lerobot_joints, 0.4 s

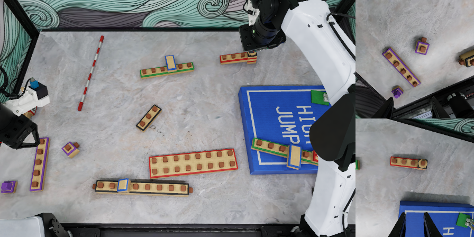R joints 16 123 121 -66 13 2, 494 -209 194, 44 -11 -89, 13 -97 19, 26. L joints 20 85 72 -80 3 48, 228 374 160, -2 -7 -100, -49 -87 6, 51. Camera -3 7 717, 45 0 -89, 0 -100 0
{"right_j1.pos": 16.0, "right_j2.pos": 123.1, "right_j3.pos": 121.3, "right_j4.pos": -65.5, "right_j5.pos": 12.8, "right_j6.pos": 2.3, "right_grip.pos": 27, "left_j1.pos": 19.9, "left_j2.pos": 84.6, "left_j3.pos": 72.4, "left_j4.pos": -80.3, "left_j5.pos": 2.8, "left_j6.pos": 48.1, "left_grip.pos": 54}

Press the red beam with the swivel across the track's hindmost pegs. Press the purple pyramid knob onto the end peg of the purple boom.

{"right_j1.pos": 17.4, "right_j2.pos": 133.0, "right_j3.pos": 124.4, "right_j4.pos": -55.2, "right_j5.pos": 15.5, "right_j6.pos": 9.2, "right_grip.pos": 27, "left_j1.pos": 29.3, "left_j2.pos": 89.7, "left_j3.pos": 66.5, "left_j4.pos": -75.6, "left_j5.pos": -2.5, "left_j6.pos": 44.2, "left_grip.pos": 55}
